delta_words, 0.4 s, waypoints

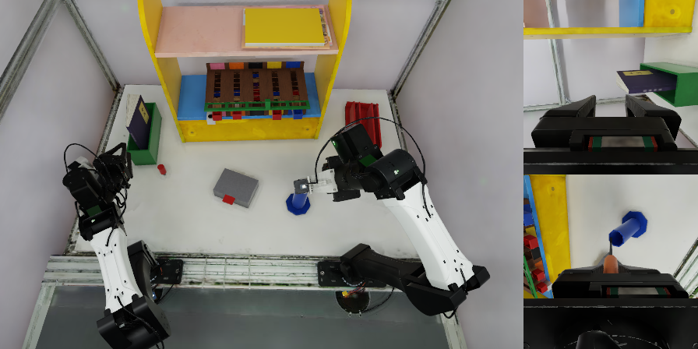R 171 680 370, -24 88 41, 17 46 -87, 18. L -368 719 474, 9 16 98, -2 99 -16, 35. Camera 969, 1 87 49, 100 -1 0

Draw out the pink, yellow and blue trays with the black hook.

R left 10 down 30 away 17 tipnear 7 tipright 5 close 18 L right 1 up 1 cw 1 open 1
